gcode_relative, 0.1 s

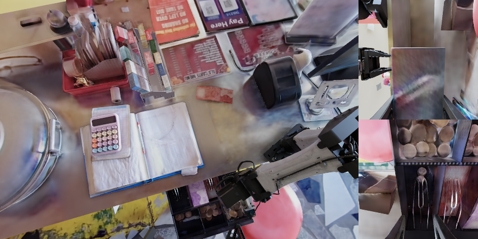R 24 -153 114, 1 -2 -100, 38 93 -2, 40. L -124 -61 31, 75 -67 -2, -2 1 -100, 60. Camera 154 4 910, 24 -18 -95, -62 -79 -1

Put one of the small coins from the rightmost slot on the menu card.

T1 G91 G1 X-1.9 Y1.0 Z-4.0 A0.3 B0.3 C0.0 S39.8
T2 G91 G1 X0.0 Y0.0 Z0.0 A0.0 B0.0 C0.0 S55.0
